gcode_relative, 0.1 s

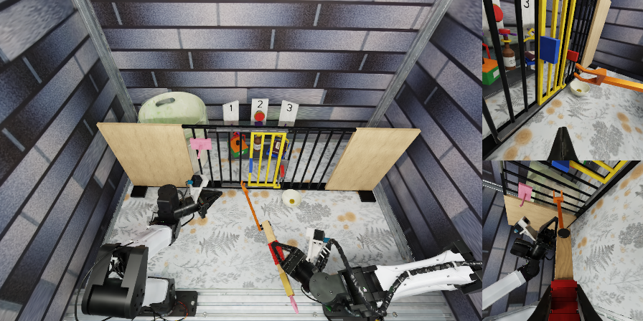R 107 -40 218, 73 63 -26, 4 -41 -91, 23. L 310 141 174, 50 -86 -13, -85 -51 15, 0. Camera -128 70 886, 64 -1 -77, 0 -100 1

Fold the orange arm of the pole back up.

T1 G91 G1 X4.4 Y-0.1 Z5.0 A3.8 B0.6 C1.1 S0.0
T2 G91 G1 X0.0 Y-0.4 Z1.1 A-0.2 B-0.4 C0.1 S0.0
